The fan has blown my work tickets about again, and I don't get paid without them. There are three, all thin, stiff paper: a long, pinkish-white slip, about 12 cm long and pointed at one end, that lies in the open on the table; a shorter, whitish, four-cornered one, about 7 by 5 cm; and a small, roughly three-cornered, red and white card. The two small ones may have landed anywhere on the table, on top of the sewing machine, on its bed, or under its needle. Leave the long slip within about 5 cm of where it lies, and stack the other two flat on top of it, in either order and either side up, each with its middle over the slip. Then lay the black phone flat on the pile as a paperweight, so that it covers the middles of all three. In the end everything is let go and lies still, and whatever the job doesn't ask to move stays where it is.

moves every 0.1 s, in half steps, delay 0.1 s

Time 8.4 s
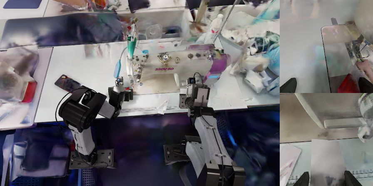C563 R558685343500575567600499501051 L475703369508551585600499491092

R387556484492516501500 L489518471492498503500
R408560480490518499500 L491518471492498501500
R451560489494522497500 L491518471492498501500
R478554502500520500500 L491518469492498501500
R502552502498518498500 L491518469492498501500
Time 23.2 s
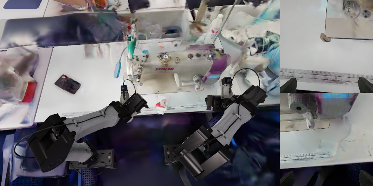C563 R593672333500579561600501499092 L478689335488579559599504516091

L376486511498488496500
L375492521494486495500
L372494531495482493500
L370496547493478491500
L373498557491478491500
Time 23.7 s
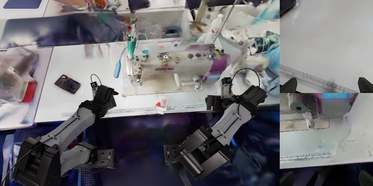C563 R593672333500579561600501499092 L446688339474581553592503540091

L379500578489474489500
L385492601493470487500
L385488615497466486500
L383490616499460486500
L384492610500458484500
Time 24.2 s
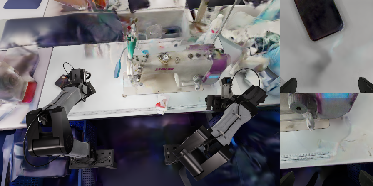C563 R593672333500579561600501499092 L416692353465587534576505565091

L384494608502454484500
L397492600506458485500
L412494591507462487500
L440502570509474489500
L462512558511484493500
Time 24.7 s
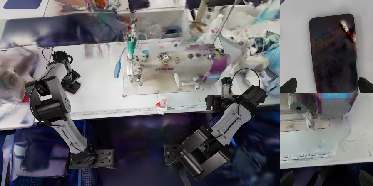C563 R593672333500579561600501499092 L393694371463591517554506584091

L484508537509492493500
L495496526507496495500
L498486522509498495500
L498482522508500497500
L498486518508500497500
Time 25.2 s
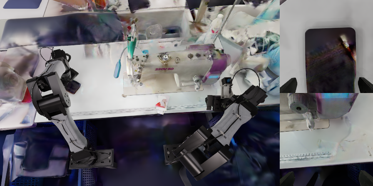C563 R593672333500579561600501499092 L390697374463592516550505587091

L498486518508500497500
L499488514506500497500
L499492510
L501496506
hold
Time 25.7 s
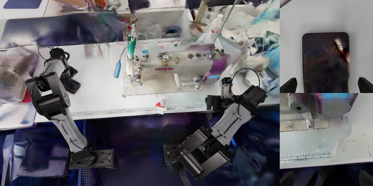C563 R593672333500579561600501499092 L390696377465592519550501587091

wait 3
L499508494
L497514490500496500500
L497524488
L499536486
L502544484
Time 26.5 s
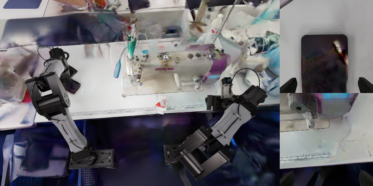C563 R593672333500579561600501499092 L389696377464591521549499587091

L504550484494498499500
L504540484494500499500
L504530482
L501518486
L501516486
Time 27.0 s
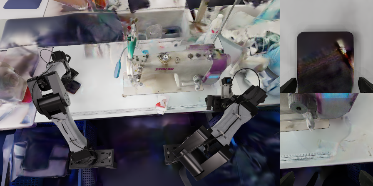C563 R593672333500579561600501499092 L390701377465591520548500588091

L501514486
L501514486
L501510490
L501504494
hold
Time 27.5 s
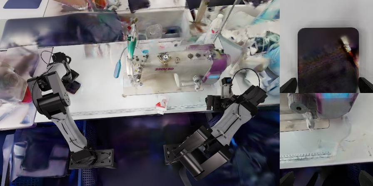C563 R593672333500579561600501499092 L390702376465592519548500588091

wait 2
L498496502
L498496502
L498496502
L498496502
hold
L498496502
hold
L498496502500500500494
L500496502500500500494
L500498502500500500488
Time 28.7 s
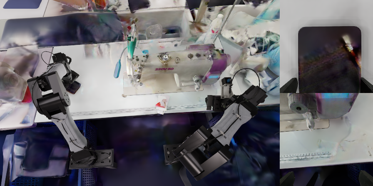C563 R593672333500579561600501499092 L390703375465592518548501588088

L500498502500498500488
L500496502500498500488
L500496502500500500488
L500496502502500500494
L500498504502500500494
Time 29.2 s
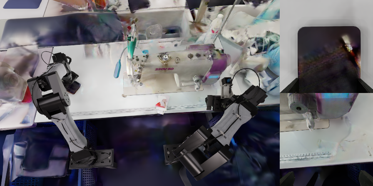C563 R593672333500579561600501499092 L390703375465592518548501588079

L500498502502500500494
L500498502502500500504
L502480502
L504460500
L504444498
L506430505
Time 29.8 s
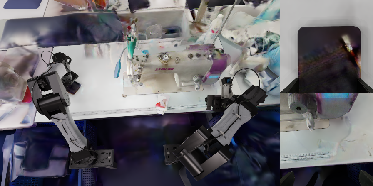C563 R593672333500579561600501499092 L390702374466593515548503587079

L503432510510500503500
L498436518514500503500
L498446518514498503500
L501454514512498503500
L501458512512500503500
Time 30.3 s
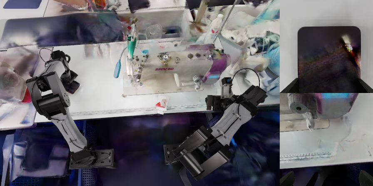C563 R593672333500579561600501499092 L391699373466593514548505587079

L499458512512500503500
L499462510510500503500
L499476508506500503500
L500492504
hold
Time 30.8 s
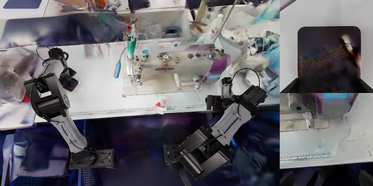C563 R593672333500579561600501499092 L390694374465592518548501588079

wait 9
L515496494500514500500
L530492487500528500500
L553484473500554500500
L574476470500576498500
L586476463498590498500
L593480461496600498500
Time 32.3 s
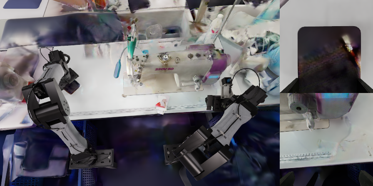C563 R593672333500579561600501499092 L396690370468591526566501575079

L595490456496604498500
L595496454496606496500
L596498450498608496500
L598500446498608496500
L599504438499608494500
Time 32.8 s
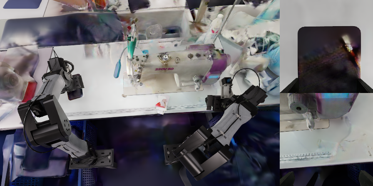C563 R593672333500579561600501499092 L411685360487592538597503526079

L599506434499608494500
L600508432501610492500
L600508432501610492500
L612508431503610490500
L624508431505608490500
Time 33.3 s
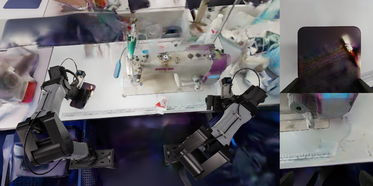C563 R593672333500579561600501499092 L426684345510593534594502465079

L645512439505594488500
L656514448505578488500
L651518460501552486500
L638520468497528486500
L626522483495506487500
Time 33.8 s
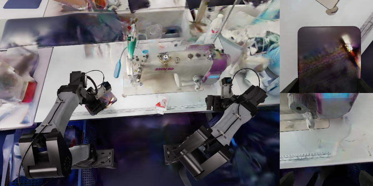C563 R593672333500579561600501499092 L453684336526593527562505422079

L622526487493492489500
L617530492491478491500
L615538494487468493500
L621546497483460494500
L626546505484456496500
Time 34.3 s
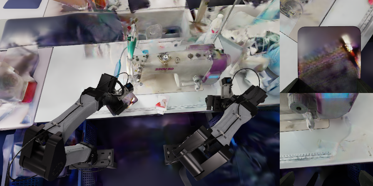C563 R593672333500579561600501499092 L480686336530591529562505421079

L631532518490452495500
L632524528494452495500
L622524527496454496500
L614528526496456498500
L598526522498460498500
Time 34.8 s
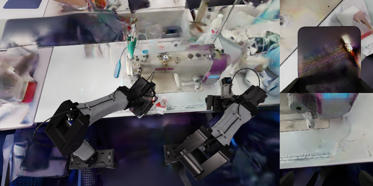C563 R593672333500579561600501499092 L508690338524592531576502436079

L588526519498466498500
L573528514496470500500
L567530511496474502500
L559532510496478502500
L553536510498480502500
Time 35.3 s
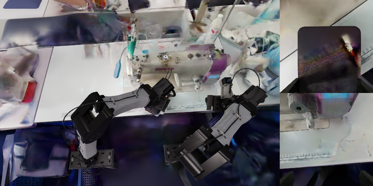C563 R593672333500579561600501499092 L526692341520591536586501450079

L535546510498486502500
L519558510498490504500
L507560509496494504500
L507556509
L506542505
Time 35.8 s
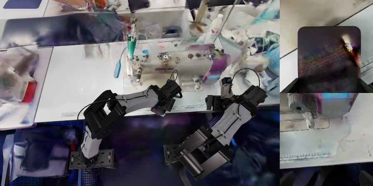C563 R593672333500579561600501499092 L532697343517591537590501456079

L502534502
L500532502
L500532502
L500532502
L500532502
L498526500
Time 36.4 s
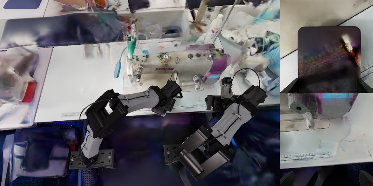C563 R593672333500579561600501499092 L532699343517591537590501456079

L498514500
L500504502
hold
hold
hold
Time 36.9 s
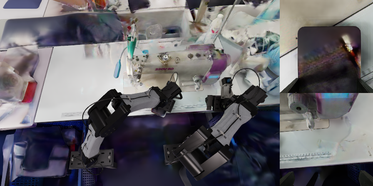C563 R593672333500579561600501499092 L532702343516592536590501456079

L500496498500500500514
L500490496500500500514
L498484496500500500509
L498478498
L496464496
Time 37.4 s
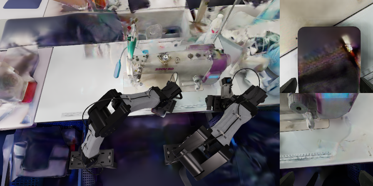C563 R593672333500579561600501499092 L532701343516592536590501457091

L496452496
L499430494
L503408492
L510386485505500492500
L514378479507502493500
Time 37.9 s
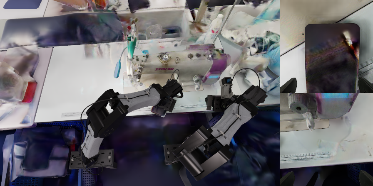C563 R593672333500579561600501499092 L531695342513593533590503457091

L515392475507502493500
L510410477507502493500
L504440484505500494500
L499458490
L499468492
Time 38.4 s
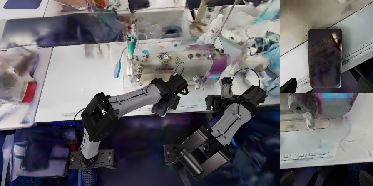C563 R593672333500579561600501499092 L533682339515593535590501457091

L497470490
L499470492
L499470492
L501472494
L500480496
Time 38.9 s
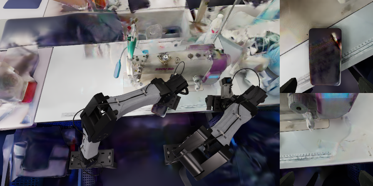C563 R593672333500579561600501499092 L533680339516592535590501457091

L498492498
hold
L498504498
L498504498
hold
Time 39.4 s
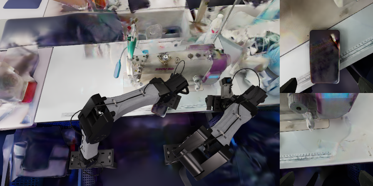C563 R593672333500579561600501499092 L533678338517592536590501457091

hold
hold
hold
hold
hold
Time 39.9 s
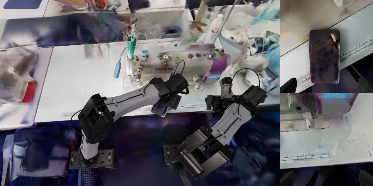C563 R593672333500579561600501499092 L533678338517592536590501457091

hold
hold
hold
hold
hold
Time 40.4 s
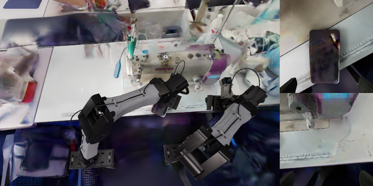C563 R593672333500579561600501499092 L533678338517592536590501457091

done
